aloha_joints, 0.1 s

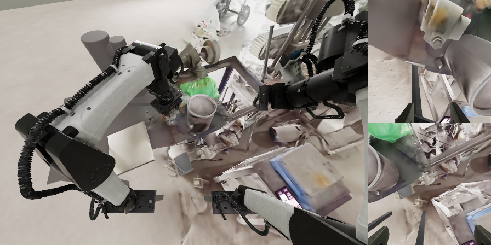R joints -14 77 98 -83 -5 -12, 279 -277 305, 48 -2 -88, -1 -100 3, 94. L joints -26 104 106 -84 6 -72, 317 50 202, 8 -16 -98, 71 -69 17, 39. Camera 25 0 599, 52 0 -86, 1 -100 0
[-0.452, 1.818, 1.850, -1.458, 0.113, -1.254, 0.41, -0.237, 1.349, 1.718, -1.447, -0.089, -0.216, 1.00]

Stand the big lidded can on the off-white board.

[-0.530, 1.858, 1.904, -1.393, 0.054, -1.415, 0.41, -0.237, 1.349, 1.718, -1.447, -0.089, -0.216, 1.00]
